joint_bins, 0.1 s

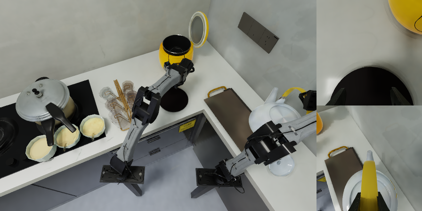R joints -67 95 115 -83 -43 -54, 239 -500 345, 76 -3 -65, -4 -100 0, 20. L joints -32 139 128 -60 -29 -54, 501 10 89, 49 26 -83, 45 -90 -2, 61. Camera -177 40 900, 54 3 -84, 4 -100 -1

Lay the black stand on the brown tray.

128 128 128 128 128 128 0 130 131 130 129 129 130 168
